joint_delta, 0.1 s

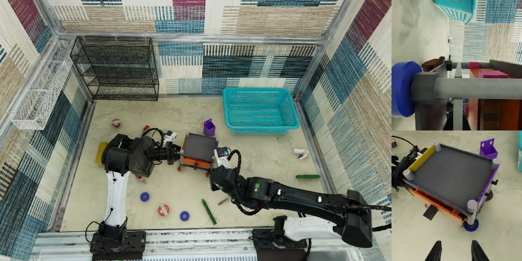R joints 66 65 45 -25 35 38, 214 -59 181, 75 31 -59, 28 -95 -13, 31. L joints -15 130 46 81 71 -87, 347 47 76, 7 -100 -2, 2 -2 100, 6. Camera -168 33 982, 57 -3 -82, -2 -100 1

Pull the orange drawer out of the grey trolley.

R531668666309562718499 L500502498502501497494
